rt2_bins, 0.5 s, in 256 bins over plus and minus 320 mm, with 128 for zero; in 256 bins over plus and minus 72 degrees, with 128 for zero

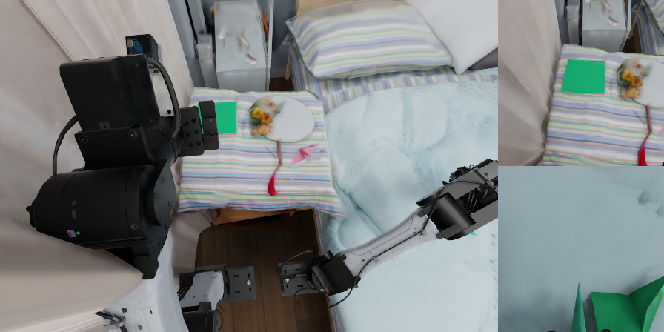R 159 -682 153, -23 -52 -82, -95 -5 30, 28. L 268 139 667, 76 0 -65, 0 -100 0, 95. Camera 28 37 1008, 38 -2 -92, -10 -100 -2

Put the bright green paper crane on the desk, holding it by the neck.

0 128 128 128 128 128 128 183 128 128 128 128 128 128 0
